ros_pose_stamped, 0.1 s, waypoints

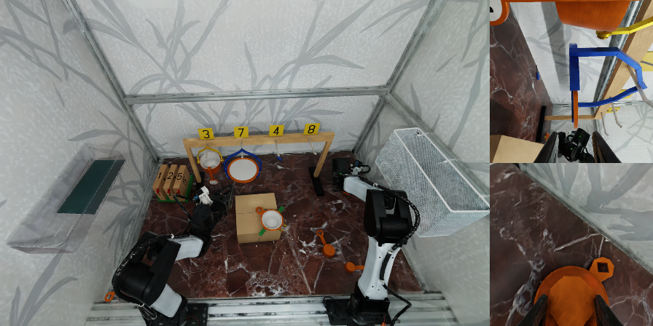R 489 -442 49, 38 -63 -68, -76 -63 16, 42. L 400 123 176, 88 -47 -1, 1 -2 100, 33. Camera -54 50 869, 65 1 -76, -2 -100 -3
right_pose: {position: {x: 0.4893, y: -0.4420, z: 0.0488}, orientation: {x: 0.842, y: -0.362, z: 0.324, w: 0.235}}
right_gripper: {position: 0.0415}
left_pose: {position: {x: 0.4004, y: 0.1232, z: 0.1762}, orientation: {x: 0.612, y: 0.364, z: 0.366, w: 0.599}}
left_gripper: {position: 0.0334}

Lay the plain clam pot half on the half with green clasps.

right_pose: {position: {x: 0.4878, y: -0.4243, z: 0.1123}, orientation: {x: 0.824, y: -0.357, z: 0.381, w: 0.218}}
right_gripper: {position: 0.0000}
left_pose: {position: {x: 0.3998, y: 0.1234, z: 0.1763}, orientation: {x: 0.611, y: 0.364, z: 0.365, w: 0.602}}
left_gripper: {position: 0.0343}
